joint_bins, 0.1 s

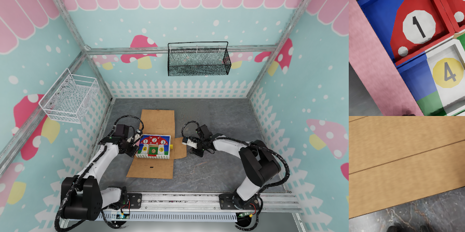R joints 30 99 52 -22 -20 -38, 277 -77 15, 11 46 -88, 95 -30 -4, 22. L joints -3 73 45 -45 8 29, 258 269 72, 28 -16 -95, -53 -85 -2, 0. Camera -89 23 881, 59 1 -80, 1 -100 -1

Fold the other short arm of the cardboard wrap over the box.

128 128 128 128 128 128 59 128 128 128 128 128 128 0
